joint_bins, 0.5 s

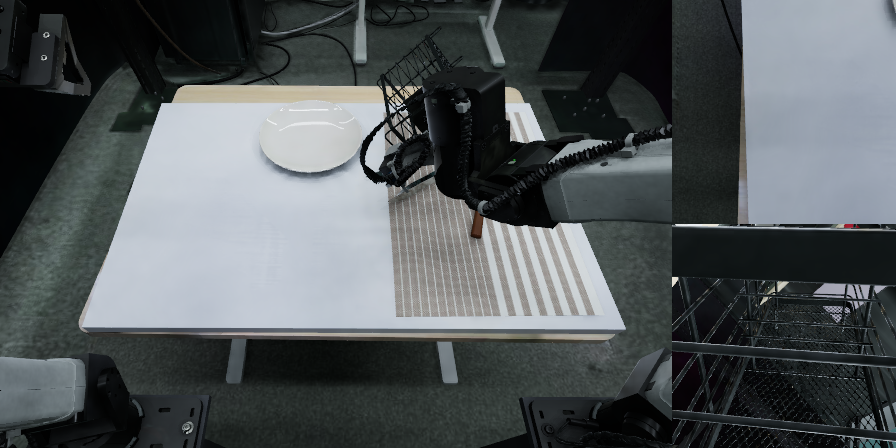R joints 43 90 50 17 50 -118, 390 -123 190, 95 -16 -26, 30 69 66, 83. L joints 12 77 99 -84 6 11, 275 349 304, 47 -1 -88, -1 -100 0, 94. Camera -67 40 550, 57 0 -82, 0 -100 0

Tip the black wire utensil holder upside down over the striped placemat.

171 140 150 78 193 135 116 128 128 128 128 128 128 255
